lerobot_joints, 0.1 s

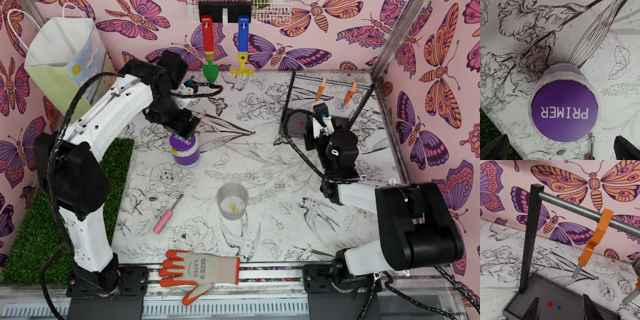R joints 9 87 26 52 2 -16, 411 -254 173, 98 10 -14, 14 -95 27, 34. L joints -24 114 106 -73 0 8, 381 134 159, 15 -8 -99, -52 -86 -1, 87. Camera -93 -21 849, 47 -2 -88, -2 -100 2
{"right_j1.pos": 8.5, "right_j2.pos": 86.6, "right_j3.pos": 25.7, "right_j4.pos": 52.3, "right_j5.pos": 2.2, "right_j6.pos": -16.0, "right_grip.pos": 37, "left_j1.pos": -24.4, "left_j2.pos": 114.4, "left_j3.pos": 106.3, "left_j4.pos": -72.9, "left_j5.pos": 0.4, "left_j6.pos": 7.5, "left_grip.pos": 94}

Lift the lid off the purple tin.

{"right_j1.pos": 5.7, "right_j2.pos": 88.3, "right_j3.pos": 26.3, "right_j4.pos": 55.0, "right_j5.pos": 6.8, "right_j6.pos": -8.8, "right_grip.pos": 37, "left_j1.pos": -24.4, "left_j2.pos": 114.5, "left_j3.pos": 106.2, "left_j4.pos": -74.6, "left_j5.pos": 0.8, "left_j6.pos": 8.5, "left_grip.pos": 94}
